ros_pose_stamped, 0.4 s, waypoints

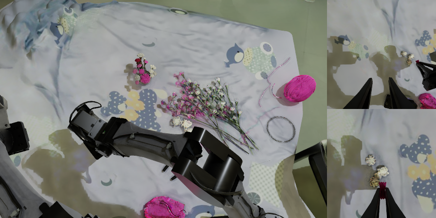R 281 195 58, 36 25 -90, 58 -82 1, 13. L 239 383 202, 34 9 -94, 25 -97 0, 36. Camera -27 33 886, 43 -3 -90, -8 -100 0
right_pose: {position: {x: 0.2808, y: 0.1948, z: 0.0576}, orientation: {x: -0.928, y: -0.297, z: -0.215, w: 0.064}}
right_gripper: {position: 0.0128}
left_pose: {position: {x: 0.2391, y: 0.3833, z: 0.2022}, orientation: {x: -0.976, y: -0.123, z: -0.179, w: 0.022}}
left_gripper: {position: 0.0364}

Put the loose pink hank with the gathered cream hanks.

right_pose: {position: {x: 0.2794, y: 0.2607, z: 0.0306}, orientation: {x: -0.897, y: -0.374, z: -0.216, w: 0.089}}
right_gripper: {position: 0.0108}
left_gripper: {position: 0.0368}
